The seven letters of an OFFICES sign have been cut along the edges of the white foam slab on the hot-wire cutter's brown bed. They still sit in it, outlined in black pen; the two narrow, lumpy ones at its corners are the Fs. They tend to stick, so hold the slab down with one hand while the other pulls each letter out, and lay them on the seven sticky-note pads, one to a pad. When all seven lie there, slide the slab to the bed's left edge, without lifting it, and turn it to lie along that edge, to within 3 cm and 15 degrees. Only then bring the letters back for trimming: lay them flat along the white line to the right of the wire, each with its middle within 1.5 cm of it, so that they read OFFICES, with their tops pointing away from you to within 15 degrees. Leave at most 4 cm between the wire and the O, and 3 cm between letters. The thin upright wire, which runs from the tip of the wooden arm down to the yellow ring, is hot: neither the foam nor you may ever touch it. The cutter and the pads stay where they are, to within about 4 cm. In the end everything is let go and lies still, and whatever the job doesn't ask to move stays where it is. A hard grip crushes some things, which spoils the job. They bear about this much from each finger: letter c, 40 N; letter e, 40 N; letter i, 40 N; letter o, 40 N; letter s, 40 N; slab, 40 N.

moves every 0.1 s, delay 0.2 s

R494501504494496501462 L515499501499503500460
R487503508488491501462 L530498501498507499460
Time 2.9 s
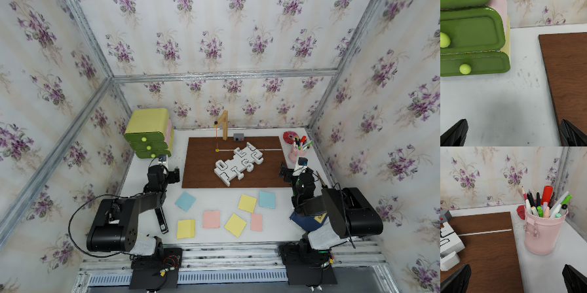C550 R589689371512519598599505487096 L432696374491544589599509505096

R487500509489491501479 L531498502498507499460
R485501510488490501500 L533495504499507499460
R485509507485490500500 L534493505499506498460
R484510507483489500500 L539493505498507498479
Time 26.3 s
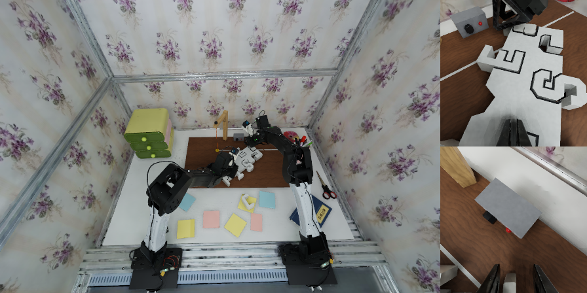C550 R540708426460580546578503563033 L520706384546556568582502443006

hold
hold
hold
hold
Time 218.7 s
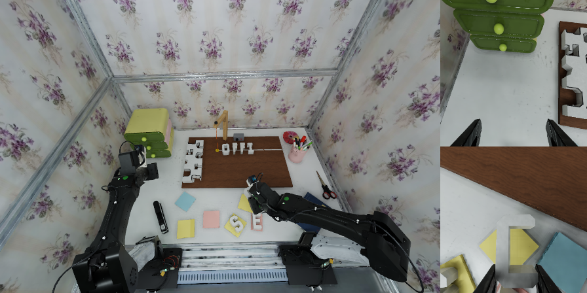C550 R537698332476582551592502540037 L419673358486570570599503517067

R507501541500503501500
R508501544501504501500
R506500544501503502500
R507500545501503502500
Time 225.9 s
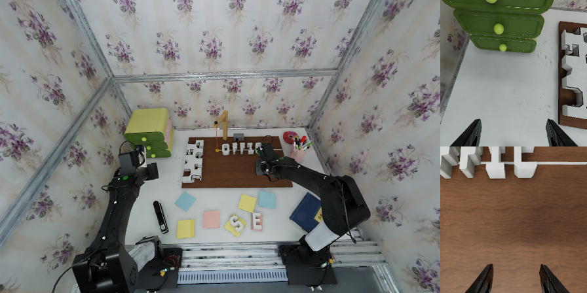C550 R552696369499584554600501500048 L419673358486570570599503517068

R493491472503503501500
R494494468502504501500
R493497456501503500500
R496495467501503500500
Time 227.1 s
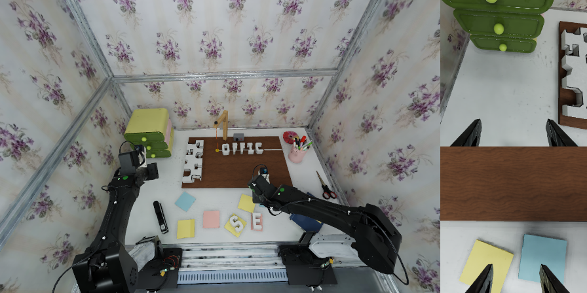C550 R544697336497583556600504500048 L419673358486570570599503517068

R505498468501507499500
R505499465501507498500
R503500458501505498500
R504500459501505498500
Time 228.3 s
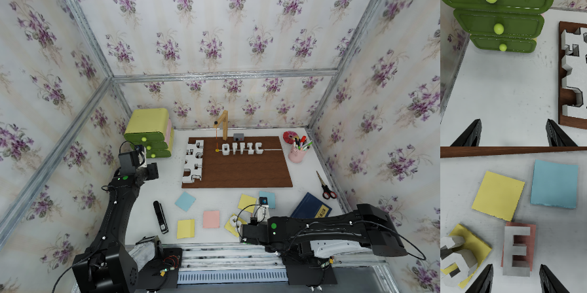C550 R539701305497584554600505497048 L419673358486570570599503517068

R508499494503502496500
R507499494504502496500
R508498496504501496500
R508496498504501496500
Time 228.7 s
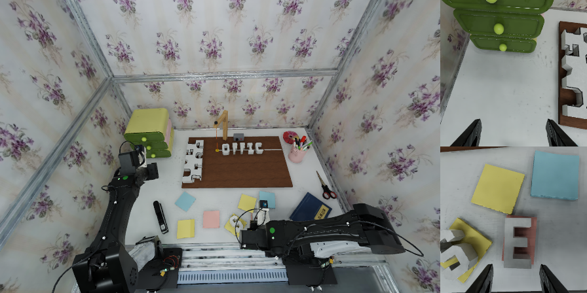C550 R539702303498584554600506495048 L419673358486570570599503517068

R509495501504501497500
R509495502504501496500
R509495502503500496500
R510495502503500496500
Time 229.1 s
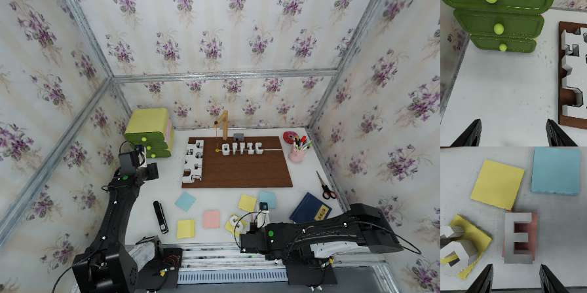C550 R538703301498584554600506494048 L419673358486570570599503517068

R508495502503500496500
R506496501502500497500
R503496501
R500497501
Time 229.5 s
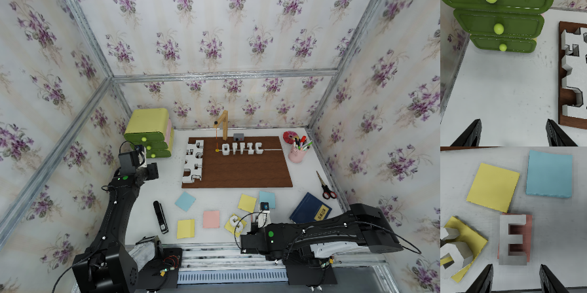C550 R540702302501583556600503494048 L419673358486570570599503517068

R498498500
R497498500
R497498500
R497498500
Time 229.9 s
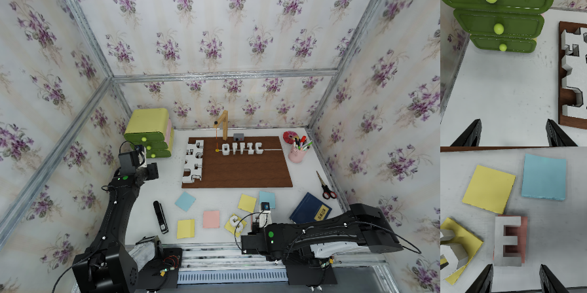C550 R541702302502582557600501494048 L419673358486570570599503517068

R498499500
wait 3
R496508502500500501506
R494515503500500501506
R493519504
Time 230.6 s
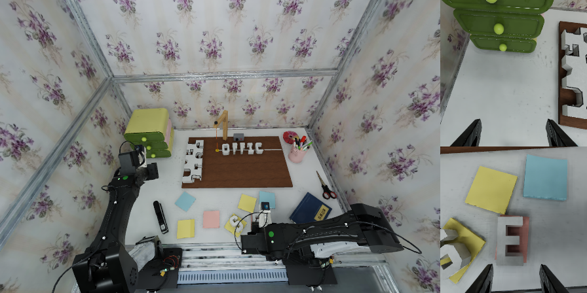C550 R541701302501582557600502494048 L419673358486570570599503517068

R497522503
R500520503
R501518502
R502514501
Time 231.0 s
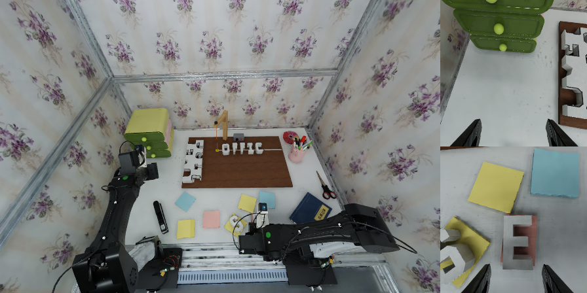C550 R538705302499582557600504495053 L419673358486570570599503517068

R503514501
R503514501
R505516501
R505516501
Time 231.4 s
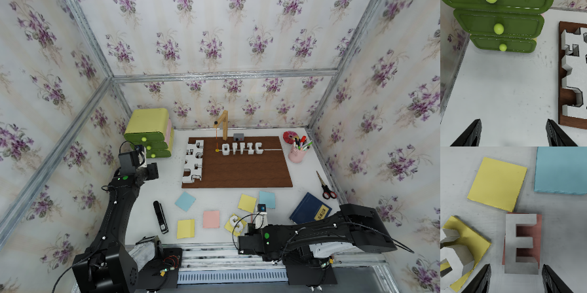C550 R537707302498582557600506495053 L419673358486570570599503517068

R505513501
R504510501
R505508501
R506508501499501497500
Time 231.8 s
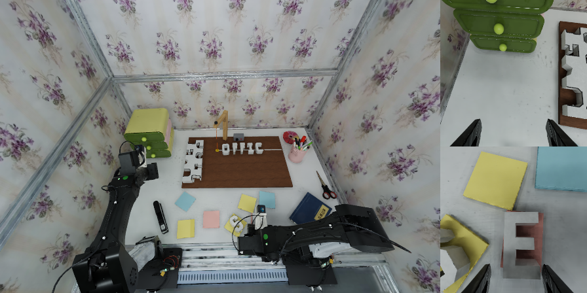C550 R537710302498582557600506495053 L419673358486570570599503517068

R506508501499501497500
R506508501499500497500
R505506500
R503504499
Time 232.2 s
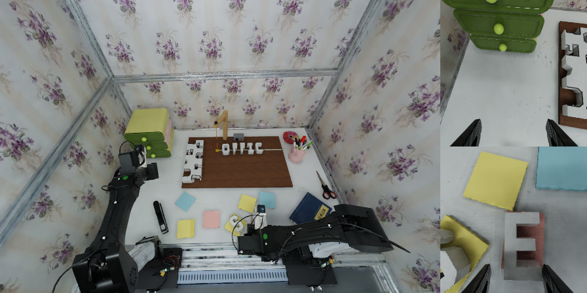C550 R538710303499582557600505494053 L419673358486570570599503517068

R501502499
hold
hold
hold
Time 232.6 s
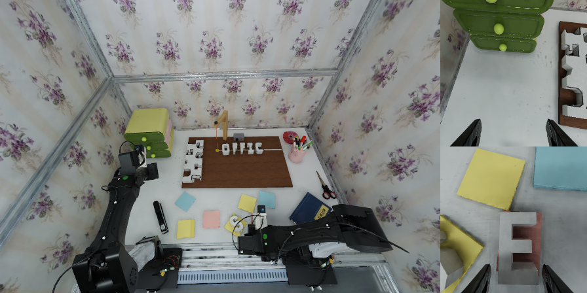C550 R538711303500582557600504495053 L419673358486570570599503517068

R500500499500500499494
R500500499500501500494
R500500500500501500488
R500499500500500500488
R500499500500500500488
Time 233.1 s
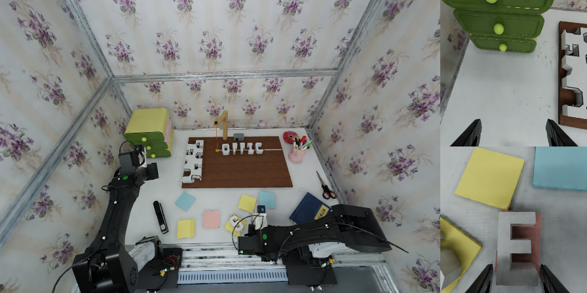C550 R539712303501582557600503495046 L419673358486570570599503517068

R499499499500500500489
R500499500500501500491
R500499500500500500494
R500499500500500500494
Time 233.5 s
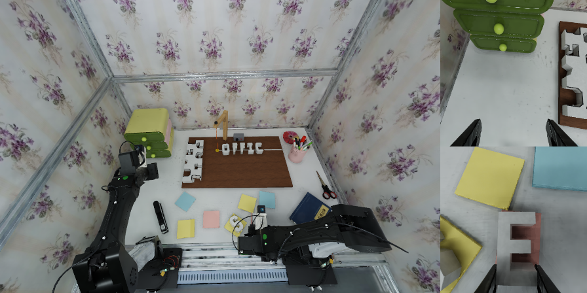C550 R539712303501582557600503495036 L419673358486570570599503517068

R500486500500500500504
R499473499
R498461500
R499456500
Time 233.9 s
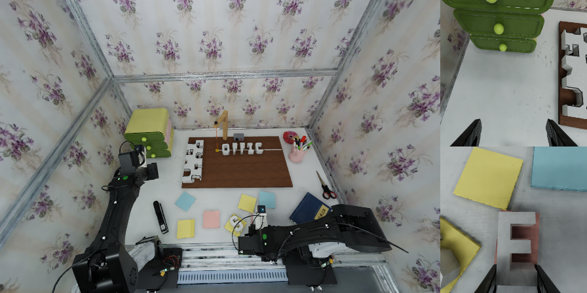C550 R539711303502582557600502495036 L419673358486570570599503517068

R504470500
R507485500
R507495500
R504497500
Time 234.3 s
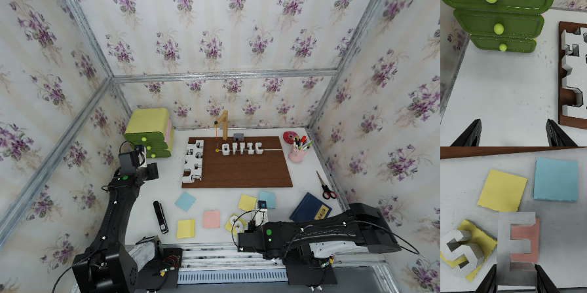C550 R537700303499582557600505495036 L419673358486570570599503517068

R501497501
R499497501
R498497501
R498497501
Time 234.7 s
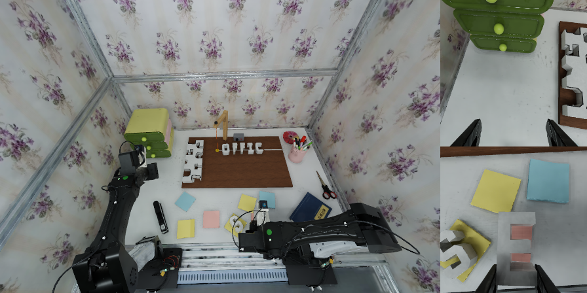C550 R539699303502582557600501495036 L419673358486570570599503517068

R498497501
R499498501
hold
hold
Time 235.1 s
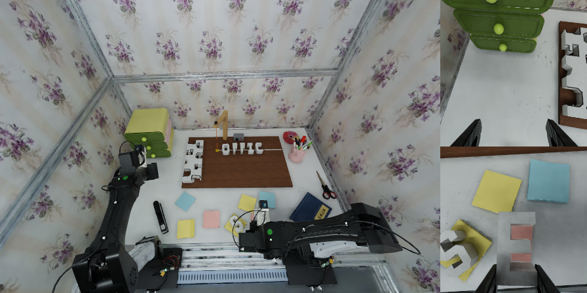C550 R539699303501582557600502495036 L419673358486570570599503517068

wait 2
R504500515
R509500529
R509500528
R510503529500496499500
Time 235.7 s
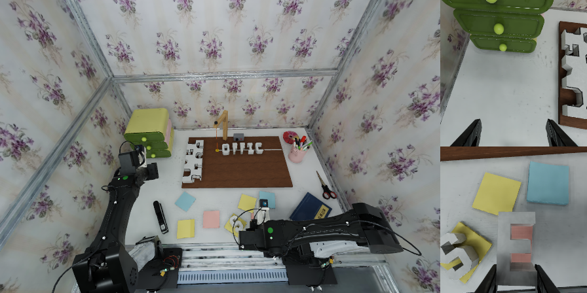C550 R539698305501582557600503493036 L419673358486570570599503517068

R508505531500494498500
R510506538500494498500
R509506540499493499500
R506505540499491500500
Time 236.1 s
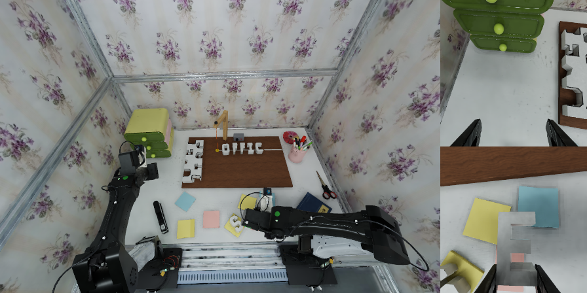C550 R544697317504582557599503489036 L419673358486570570599503517068

R504505540499491500500
R497504529500490501500
R496505530500490501500
R498505534500491501500
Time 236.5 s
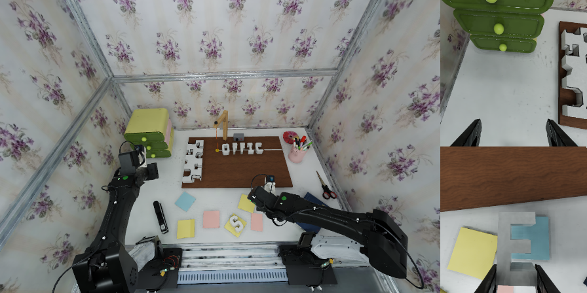C550 R550697330506582557599501488036 L419673358486570570599503517068

R502505542500493502500
R497502535501493503500
R493497538502492504500
R493496542503492504500
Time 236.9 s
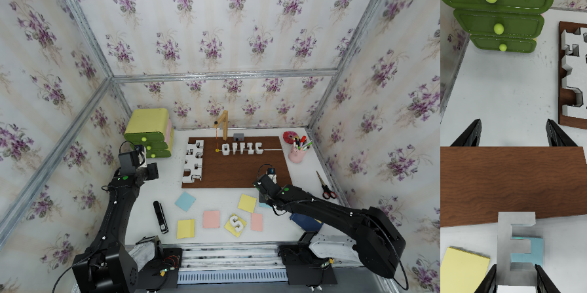C550 R554699340507583555599499490036 L419673358486570570599503517068

R498496549503493504500
R496498539503494504500
R495497539503493504500
R496497542503493504500
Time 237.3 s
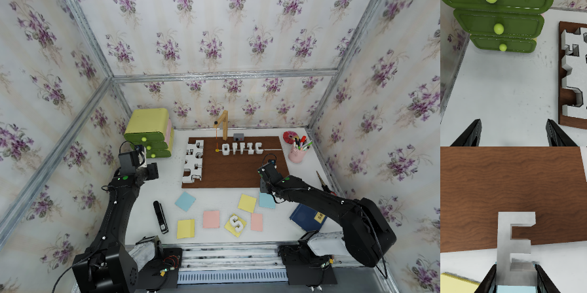C550 R557699351506584554600499491036 L419673358486570570599503517068

R500497550503494504500
R498497541504494504500
R497497540504493504500
R498498542504493503500
